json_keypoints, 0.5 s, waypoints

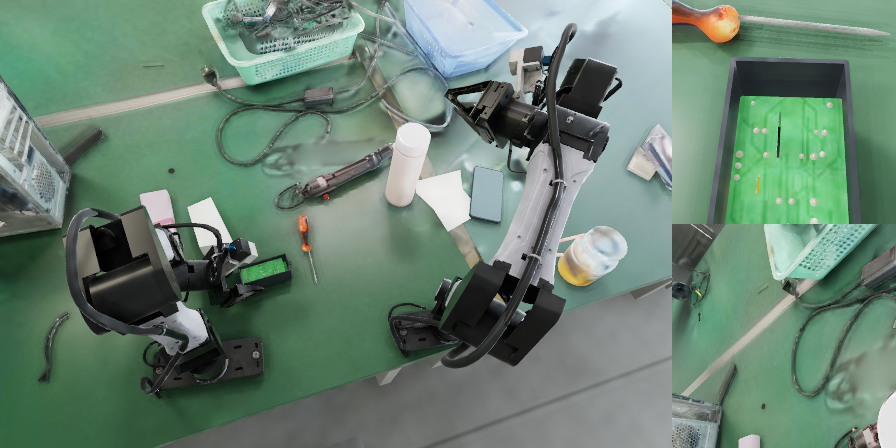R 278 -249 348, 79 53 -32, 6 -58 -81, 42. L 164 137 30, 14 -81 -57, -98 -17 1, 68. Camera -197 41 865, 47 -10 -88, -16 -99 2
{"right": {"points": [183.7, -312.2, 385.9, 276.2, -230.8, 372.6, 279.9, -266.5, 322.4]}, "left": {"points": [147.4, 234.2, 98.6, 120.6, 129.3, 30.9, 206.9, 144.4, 30.0]}}

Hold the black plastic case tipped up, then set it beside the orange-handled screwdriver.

{"right": {"points": [183.5, -312.9, 385.2, 275.7, -231.3, 372.0, 279.5, -266.6, 322.2]}, "left": {"points": [149.4, 234.4, 100.3, 122.4, 130.0, 31.5, 209.4, 145.4, 30.7]}}
